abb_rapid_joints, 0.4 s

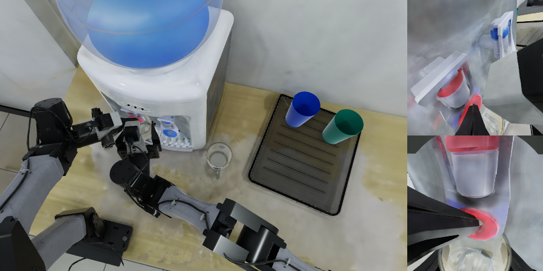R joints 75 145 103 32 56 11, 298 253 105, 94 31 -13, 30 -95 -2, 67. L joints 21 68 28 -1 67 57, 290 261 157, 60 -75 -27, -79 -53 -31, 0. Camera 58 14 806, 34 8 -94, 22 -97 0
T_ROB_R: MoveAbsJ [74.9,145.5,102.7,31.8,55.9,10.5], vmax, fine, tool0;
T_ROB_R: g_MoveTo 66.9;
T_ROB_L: MoveAbsJ [20.9,67.6,28.4,-1.2,67.1,57.4], vmax, fine, tool0;
T_ROB_L: g_MoveTo 0.0;

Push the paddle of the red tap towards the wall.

T_ROB_R: MoveAbsJ [77.5,142.0,104.1,12.6,56.4,22.5], vmax, fine, tool0;
T_ROB_R: g_MoveTo 45.1;
T_ROB_L: MoveAbsJ [25.4,61.9,28.2,-10.8,69.0,66.4], vmax, fine, tool0;
